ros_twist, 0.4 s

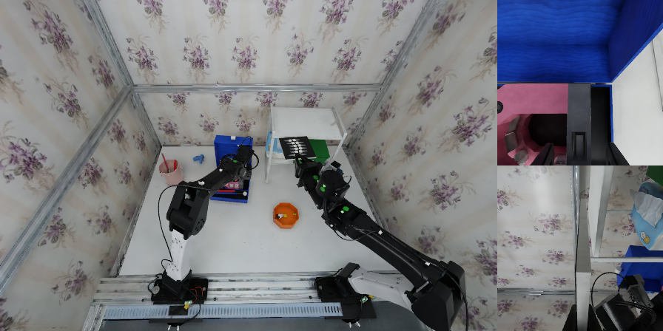R 346 -123 358, 97 26 -1, -1 -1 -100, 6. L 476 81 100, 57 -6 -82, -11 -99 0, 42. Camera -119 65 882, 63 -2 -77, -1 -100 1

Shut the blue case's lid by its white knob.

right_twist: {linear: {x: 0.001, y: -0.001, z: -0.001}, angular: {x: -0.01, y: 0.00, z: -0.02}}
right_gripper: {position: 0.000}
left_twist: {linear: {x: -0.003, y: 0.079, z: 0.157}, angular: {x: -0.07, y: -0.51, z: -0.03}}
left_gripper: {position: 0.042}
